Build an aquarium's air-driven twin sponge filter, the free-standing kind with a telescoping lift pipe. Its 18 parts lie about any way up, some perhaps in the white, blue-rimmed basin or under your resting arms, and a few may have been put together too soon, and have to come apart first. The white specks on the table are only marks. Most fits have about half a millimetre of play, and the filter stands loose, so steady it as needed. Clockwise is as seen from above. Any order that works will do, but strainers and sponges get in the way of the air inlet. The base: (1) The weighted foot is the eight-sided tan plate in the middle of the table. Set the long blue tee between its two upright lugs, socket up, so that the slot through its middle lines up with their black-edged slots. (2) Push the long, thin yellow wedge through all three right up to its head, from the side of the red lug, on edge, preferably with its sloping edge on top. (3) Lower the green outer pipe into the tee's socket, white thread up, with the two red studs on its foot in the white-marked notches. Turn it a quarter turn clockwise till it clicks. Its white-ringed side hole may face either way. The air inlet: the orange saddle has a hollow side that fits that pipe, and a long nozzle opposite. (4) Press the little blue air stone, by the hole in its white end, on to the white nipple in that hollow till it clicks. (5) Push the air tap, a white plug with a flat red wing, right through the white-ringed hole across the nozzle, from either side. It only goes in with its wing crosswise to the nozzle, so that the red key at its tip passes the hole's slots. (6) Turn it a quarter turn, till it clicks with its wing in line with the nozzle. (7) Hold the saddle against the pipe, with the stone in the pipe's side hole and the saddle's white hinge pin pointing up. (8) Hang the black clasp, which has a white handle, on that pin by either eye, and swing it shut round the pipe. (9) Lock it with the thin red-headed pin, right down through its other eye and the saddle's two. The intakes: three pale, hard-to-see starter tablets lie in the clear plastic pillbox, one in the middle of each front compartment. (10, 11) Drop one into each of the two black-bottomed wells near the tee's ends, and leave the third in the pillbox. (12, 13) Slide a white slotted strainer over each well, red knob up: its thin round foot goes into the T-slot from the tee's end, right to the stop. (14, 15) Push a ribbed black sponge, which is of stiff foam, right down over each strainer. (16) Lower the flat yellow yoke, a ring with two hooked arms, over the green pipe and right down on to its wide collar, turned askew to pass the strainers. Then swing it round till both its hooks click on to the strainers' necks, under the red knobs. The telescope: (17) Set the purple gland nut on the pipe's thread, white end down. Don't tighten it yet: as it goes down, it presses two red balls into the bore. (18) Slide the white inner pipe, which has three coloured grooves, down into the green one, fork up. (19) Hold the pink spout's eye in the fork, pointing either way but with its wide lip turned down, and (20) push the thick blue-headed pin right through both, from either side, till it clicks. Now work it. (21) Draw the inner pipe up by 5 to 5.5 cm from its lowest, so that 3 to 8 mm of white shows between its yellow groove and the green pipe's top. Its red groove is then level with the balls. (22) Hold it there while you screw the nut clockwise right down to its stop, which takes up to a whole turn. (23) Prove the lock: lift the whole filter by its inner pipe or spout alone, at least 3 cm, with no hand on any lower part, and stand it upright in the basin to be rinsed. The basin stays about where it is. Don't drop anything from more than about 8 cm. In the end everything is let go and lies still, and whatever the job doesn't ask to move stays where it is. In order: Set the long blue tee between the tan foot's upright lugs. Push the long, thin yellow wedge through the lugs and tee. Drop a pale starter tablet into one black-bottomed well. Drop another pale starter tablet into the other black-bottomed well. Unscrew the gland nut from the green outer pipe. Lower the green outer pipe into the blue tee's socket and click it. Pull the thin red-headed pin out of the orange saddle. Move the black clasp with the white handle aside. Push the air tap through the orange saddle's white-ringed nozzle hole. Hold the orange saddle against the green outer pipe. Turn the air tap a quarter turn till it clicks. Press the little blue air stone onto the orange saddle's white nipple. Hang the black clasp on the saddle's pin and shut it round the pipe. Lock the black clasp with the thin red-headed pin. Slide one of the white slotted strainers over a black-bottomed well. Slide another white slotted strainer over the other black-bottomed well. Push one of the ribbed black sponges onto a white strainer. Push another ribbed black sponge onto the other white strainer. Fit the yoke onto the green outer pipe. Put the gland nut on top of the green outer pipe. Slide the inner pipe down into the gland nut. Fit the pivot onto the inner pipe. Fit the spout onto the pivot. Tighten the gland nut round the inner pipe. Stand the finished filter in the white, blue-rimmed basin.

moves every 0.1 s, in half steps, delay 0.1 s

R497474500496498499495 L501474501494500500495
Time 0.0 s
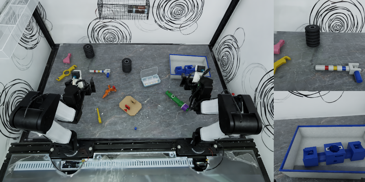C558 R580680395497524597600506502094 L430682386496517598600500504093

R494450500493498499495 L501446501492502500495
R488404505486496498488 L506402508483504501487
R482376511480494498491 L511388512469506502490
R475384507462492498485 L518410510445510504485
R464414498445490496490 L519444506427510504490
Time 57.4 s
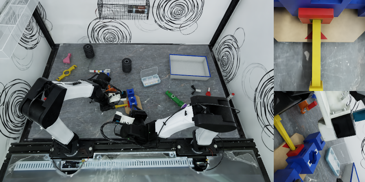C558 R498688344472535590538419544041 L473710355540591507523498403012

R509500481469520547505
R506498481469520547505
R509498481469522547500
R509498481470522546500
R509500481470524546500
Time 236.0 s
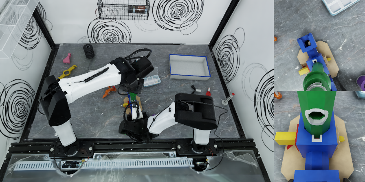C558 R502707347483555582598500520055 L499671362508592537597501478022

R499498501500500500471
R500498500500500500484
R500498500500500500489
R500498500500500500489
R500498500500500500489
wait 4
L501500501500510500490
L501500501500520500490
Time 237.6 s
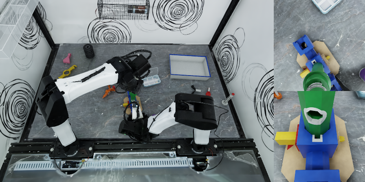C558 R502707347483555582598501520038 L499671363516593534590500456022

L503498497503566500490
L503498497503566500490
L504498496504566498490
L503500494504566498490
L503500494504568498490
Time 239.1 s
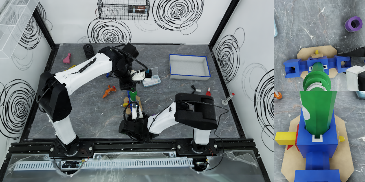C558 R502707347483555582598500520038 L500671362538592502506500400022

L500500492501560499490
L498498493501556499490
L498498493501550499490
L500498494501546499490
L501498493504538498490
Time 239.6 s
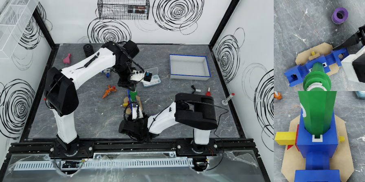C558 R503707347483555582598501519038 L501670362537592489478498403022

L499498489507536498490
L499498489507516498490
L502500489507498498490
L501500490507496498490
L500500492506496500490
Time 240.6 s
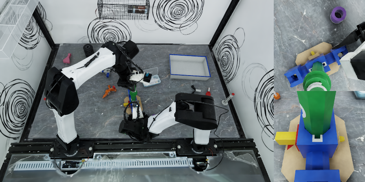C558 R503707348484555582598500519038 L501671361537592490475500403022

hold
hold
hold
hold
hold
R499498501501500501519 L499498499501500499519
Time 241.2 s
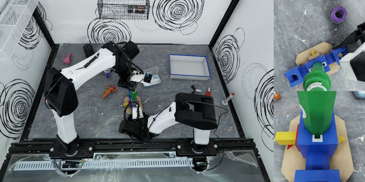C558 R503707348484555582598500519038 L501671361537592491475501403022

R499498501501500501519 L499498499501500499519
R499500501500500500514 L500496500500500497514
R501504499 L506488505
R503506497 L506486505503500494500
R501506496 L506486505503500494500
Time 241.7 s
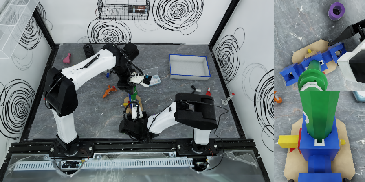C558 R502706348483553583598501519055 L500672360535593490475499403039

R513500482498500493500 L495472503500500497500
R525494469498500487500 L482460500497500500500
R527478449498500487500 L479438505499500499500
R524458438500500494500 L474428511500500497500
R520440451500502506500 L474432517513490501500
R525436469499504513500 L473448516522480506500
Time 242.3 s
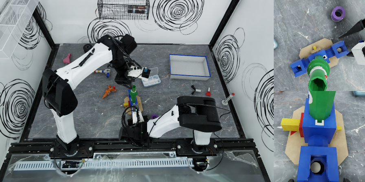C558 R504703339484556582597496523055 L498659363538592495477504403039

R552446501501506511492 L472472510523472507500
R573456520500506508492 L474484514526466507500
R585470528499504504495 L481498518524468503500
R586480536499502499495 L487508523524466500496
R580486537 L490512529524464497500
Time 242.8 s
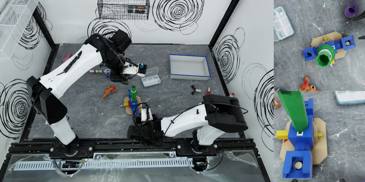C558 R516694342483554583598503518046 L492654363536592514493518402038

R578492535496494499500 L490510529525464496500
R575498533494492495500 L492508530527464494500
R573500533494490492500 L492508530526464491500
R568502532494488489500 L492510530526464489500
R545508519495486490500 L496506529522472490500
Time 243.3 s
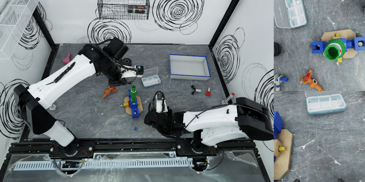C558 R534691351487555583599500515044 L488656364533589531512529405036

R543510515492486476495 L495510530525466487500
R548514516487486461495 L492514530529460483500
R561514522482486451495 L484526526531454480500
R565508526479486449500 L483522531534450474500
R552500523476482452500 L486516536537448468495
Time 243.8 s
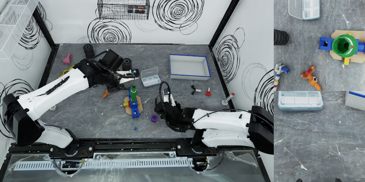C558 R547693357500561579597479516037 L484662363531582548533538414036

R545498522473480452500 L487514539538448464495
R542502519471476455500 L488514537538448461500
R542508516468476455500 L488514537537450458500
R540510515464474457500 L489512539537450455500
R538510515461474460500 L488508537536452454500
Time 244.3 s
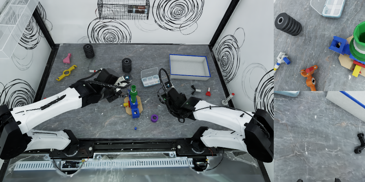C558 R558692363516571569585455526037 L479671364528568568560543433031

R536508516460474464495 L489506536536452451500
R538508515457472467495 L488504535537454447500
R536508514453470471500 L488504532535456446500
R536508514453470474500 L485502532537456444500
R535508512451468480500 L486500530536458441500
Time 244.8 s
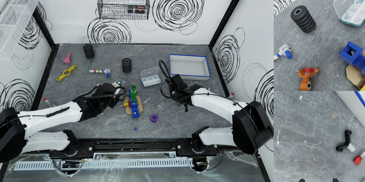C558 R568692369528581552571446546032 L475679366524551583583534455031

R536510511450466484500 L486506528535458440500
R536510511448464489500 L486512525531462444500
R533512511447462493500 L486508522528466447500
R532512510448458499500 L487500521527470452500
R530512508448458504500 L488496519524474455500
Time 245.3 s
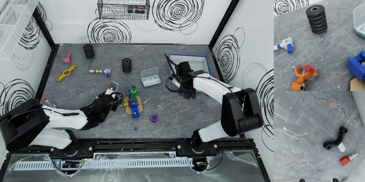C558 R579693375532590531557456569032 L472688368518536591595516474031

R530512508450456511500 L489496515522476461500
R530512508450456517500 L488498513521478465500
R532512512454454521500 L488500511518480468500
R533512514459452525500 L485500508517482472500
R532514515463450529500 L485502505514484475500
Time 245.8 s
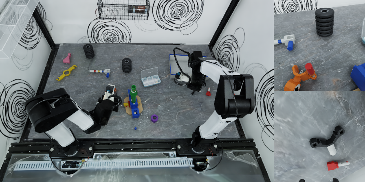C558 R590694382524596513543478588032 L471693370514528595599503484031

R529514513469450531500 L485504505513486479500
R512512505476458530500 L486504504509488484500
R503512500483464528500 L486500504509490487500
R498510496487470526500 L486498501508490488500
R499510499489474525500 L484504499507490493500
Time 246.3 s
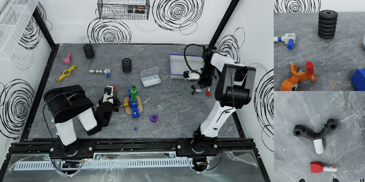C558 R599696387513599505525492596032 L472695370514524596599496487031

R499510499490478523500 L483506498504490496500
R496508499491482522500 L483506498504490496500
R493508496491484522500 L484504499504492496500
R487506494493486520500 L486506498503492497500
R482506490492490517500 L484510499503492497500
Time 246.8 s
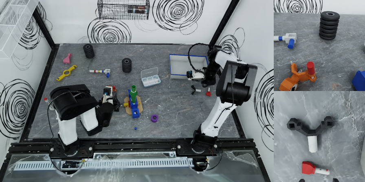C558 R603697389507600504516495599032 L471695371512523597599493489031

R479504487494494516500 L484514499503490497500
R477504487492496515500 L484518499503490497500
R478504488494498513500 L484510499504492496500
R478504488494498513500 L489500501505492494500
R482504490495498512500 L489494501507492495500
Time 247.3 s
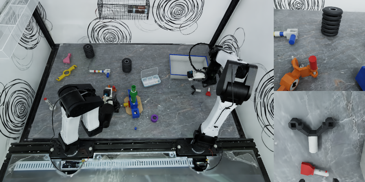C558 R601697389503600502514497599032 L471698370511523597599493490031

R487502491496500507500 L489496501504494498500
R493502496 L487500499503494500500
L487502499503494500500
L489502498
L490502499
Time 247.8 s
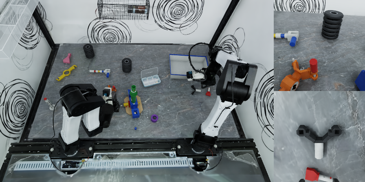C558 R600698387500600500514500599032 L470698371510522597599491492031

L494498497
hold
hold
hold
hold
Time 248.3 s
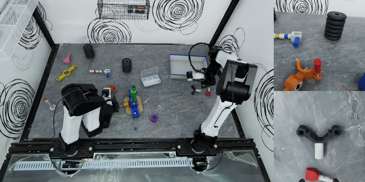C558 R600698387500600500514500599032 L469697371508521597599491493031

hold
R501524501 L503508524497494500500
R501542501 L502514542497486497500
R501552501 L504516549496484499500
R499556499 L500520545494484500500
R499548501 L495520536495488503500
R499540501503500500500 L495520533495490503500
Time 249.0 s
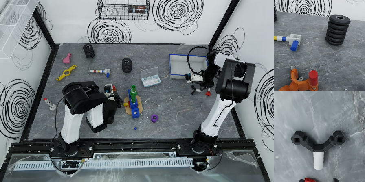C558 R600705388500600500514500599032 L471698378502520598599488500031

R497536500 L495520530495490503500
R499530499 L496514526496492502500
R497528497 L496512523496494502500
R497528497 L494512522
R497530495 L496512523
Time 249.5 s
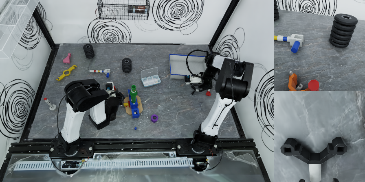C558 R600709389500600501514499599032 L470700382498521598599489504031

R495530493 L498512523
R495524493 L501510517
R495516493 L501508511
R497512495 L503506508
R495510493 L502506507
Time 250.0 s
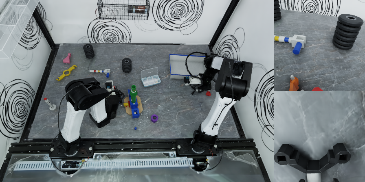C558 R600711389500600502514498599032 L470701384497522598599488506031

R495510490 L502506507
R495510490 L502506507
R497508492 L503506505
R496504496 L503504503
L501504501
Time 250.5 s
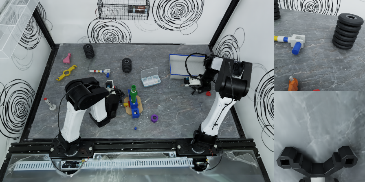C558 R600713388500600501515499599032 L470701385497523597599489505031

hold
hold
hold
R500500500500500500474 L500498500501500501468
R500500500500500500474 L500498500501500501468
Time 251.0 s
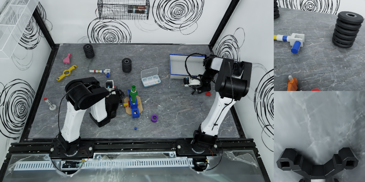C558 R600713388500600501514499599019 L470702385498523597599489505012

R500500500500500500487 L500498500500500500488
R500500500500500500495 L500498500501500499490
R500500500500500500495 L500498500501500499490
R500500500500500500494 L500498500501500499490
hold
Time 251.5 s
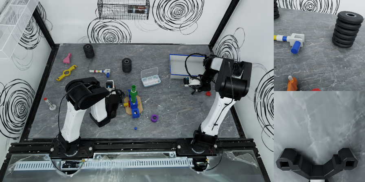C558 R600713388500600501514499599012 L470702385498523597599490505011

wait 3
R500482500 L499494499
R500464500 L499490499
R482448490500512500490 L500482497
R464434484501524501490 L501476496
R441434476506534500490 L500470494
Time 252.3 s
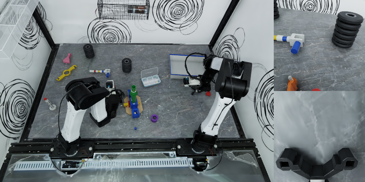C558 R597711386499600499518502598012 L470701385498523597599489505011

R427444467506542500490 L500470494
R434464463501540501490 L498476493
R436480461499544501490 L497480492
R436486464501546501490 L497480492
R439488467503542500490 L495482493
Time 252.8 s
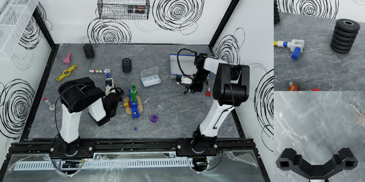C558 R583706379500600498538502593012 L470697385498522597599489505011

R445490475506542500490 L495480493
R454496486508542500490 L494482492497500503490
R461500489508540500490 L494480492
R472496499508530500490 L495484493
R485500508510522501490 L498486493
